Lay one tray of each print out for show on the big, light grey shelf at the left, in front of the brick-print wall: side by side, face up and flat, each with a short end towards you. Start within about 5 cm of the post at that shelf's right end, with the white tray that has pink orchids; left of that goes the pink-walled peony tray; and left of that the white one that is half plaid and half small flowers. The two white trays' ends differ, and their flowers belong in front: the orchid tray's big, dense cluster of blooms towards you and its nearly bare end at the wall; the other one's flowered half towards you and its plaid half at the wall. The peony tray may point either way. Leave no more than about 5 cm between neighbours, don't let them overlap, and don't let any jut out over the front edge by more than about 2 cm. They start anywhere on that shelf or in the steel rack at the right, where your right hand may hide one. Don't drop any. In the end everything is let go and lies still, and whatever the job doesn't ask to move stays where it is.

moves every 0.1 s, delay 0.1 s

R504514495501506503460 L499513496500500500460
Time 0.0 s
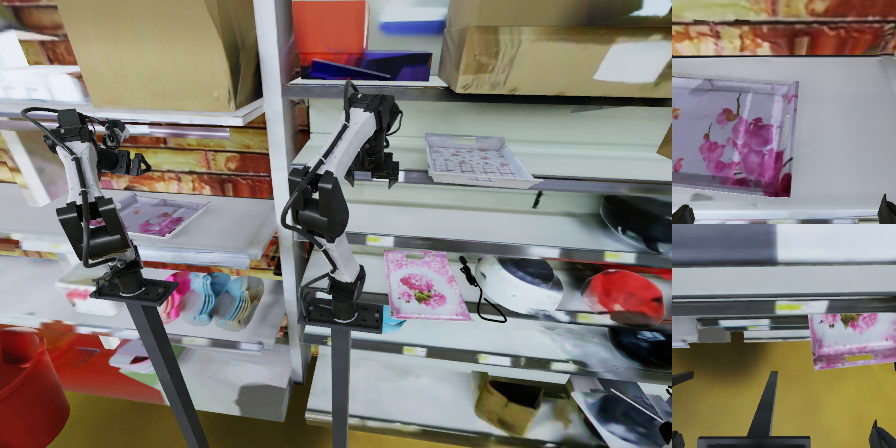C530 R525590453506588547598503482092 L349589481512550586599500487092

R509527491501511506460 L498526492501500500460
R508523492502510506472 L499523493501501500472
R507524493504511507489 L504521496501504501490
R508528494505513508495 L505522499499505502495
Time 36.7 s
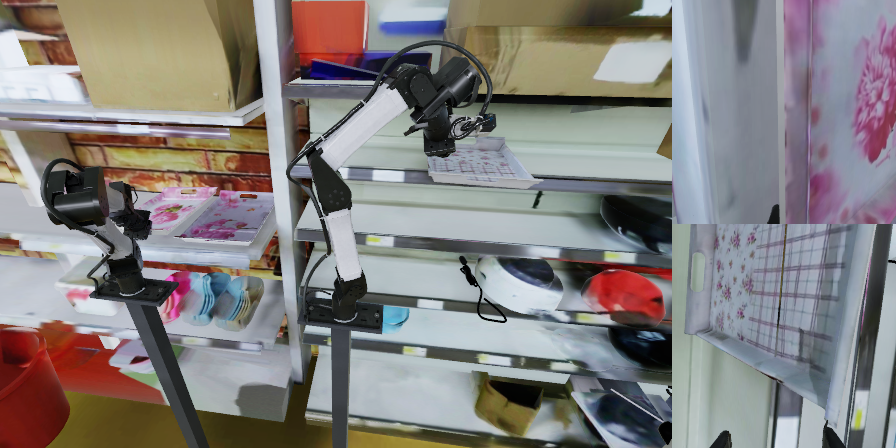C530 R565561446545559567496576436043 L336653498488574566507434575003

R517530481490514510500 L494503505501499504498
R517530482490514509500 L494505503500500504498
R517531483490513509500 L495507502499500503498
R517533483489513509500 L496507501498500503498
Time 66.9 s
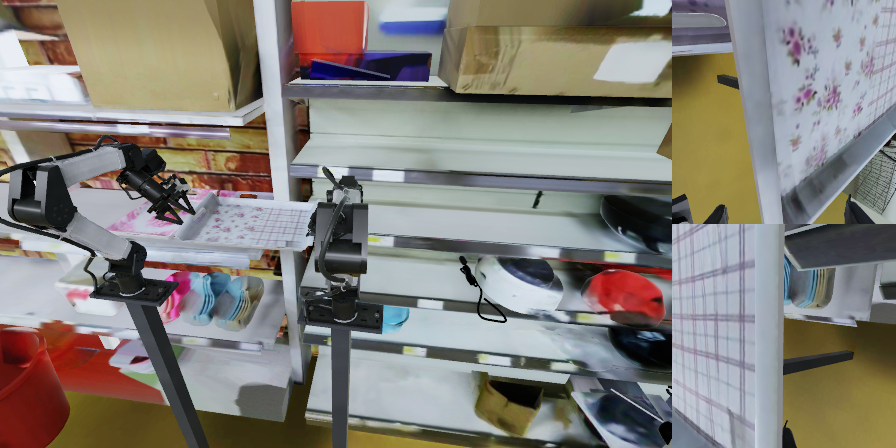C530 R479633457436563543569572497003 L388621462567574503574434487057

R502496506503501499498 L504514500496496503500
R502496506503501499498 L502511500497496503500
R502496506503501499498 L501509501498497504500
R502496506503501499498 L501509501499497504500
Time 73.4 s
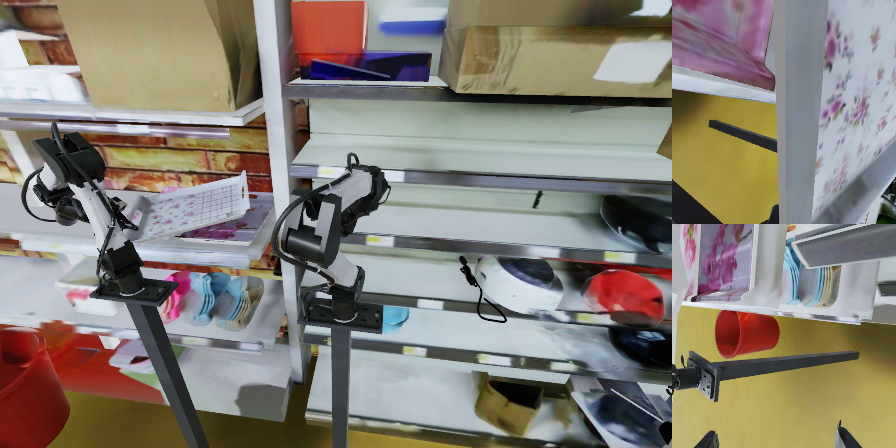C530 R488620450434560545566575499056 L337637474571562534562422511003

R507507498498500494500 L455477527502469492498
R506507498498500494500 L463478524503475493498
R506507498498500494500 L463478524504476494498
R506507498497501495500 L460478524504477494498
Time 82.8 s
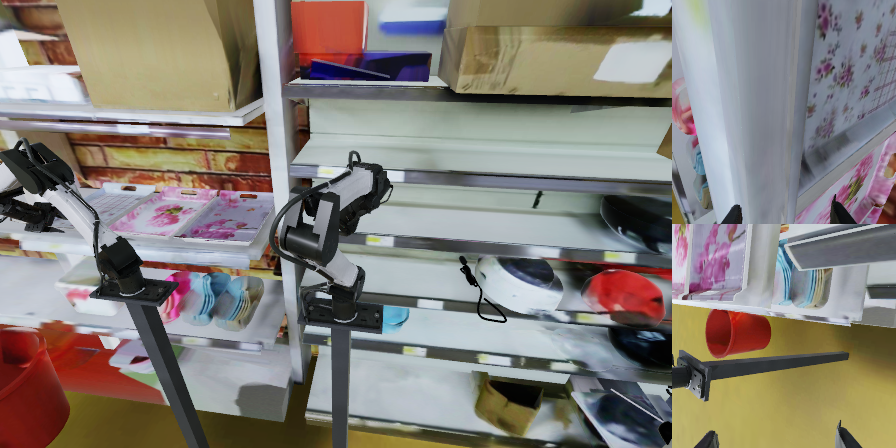C530 R490620450436562545570572500056 L262646499511574566506433574042

L493491497500500504500
L493492497500500504500
L493492497500500504500
L493492497500500504500
L493492497500500504500
L493491497500500504500
L494492497500500504500
L496494497
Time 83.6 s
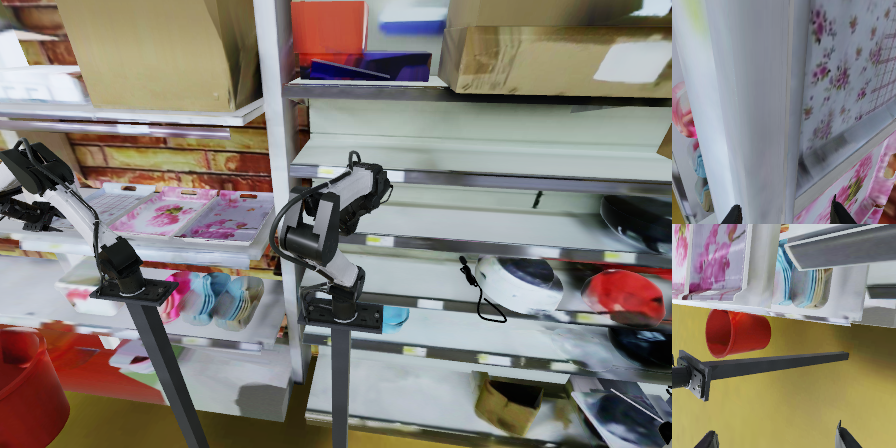C530 R490620450436562545570572500056 L261645499510574567507433574042

L497496498
L498497498
L498497498
L498497498
L498497498
L498497498
L498498498
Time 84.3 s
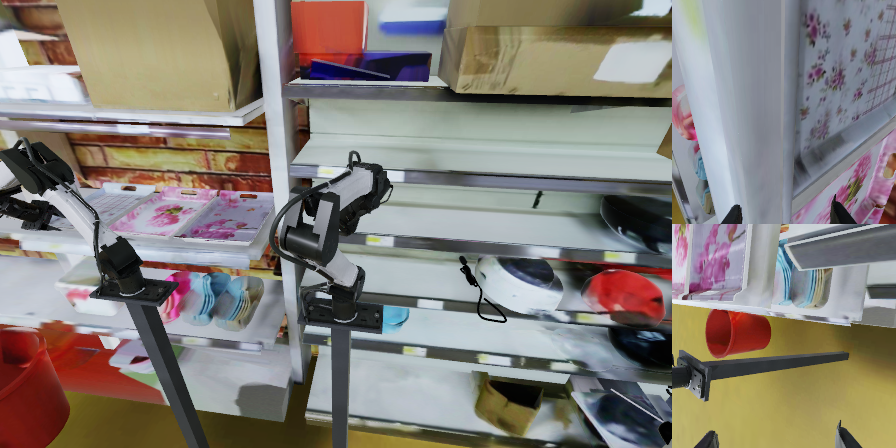C530 R490620450436562545570572500056 L260644499509574567509432573042

done
